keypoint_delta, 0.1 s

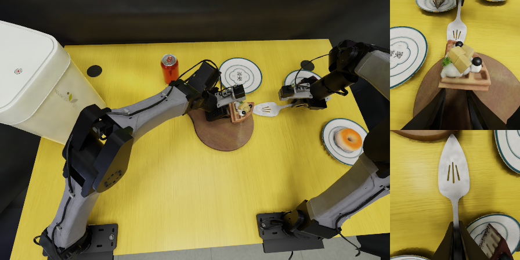R 379 561 317, -21 98 5, -4 -6 100, 11. L 132 578 295, 71 70 8, 13 -2 -99, 40. Camera 612, 3 93 35, 100 -3 0

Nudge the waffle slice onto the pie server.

R501499500500498509501500488 L501499499498504510497503501
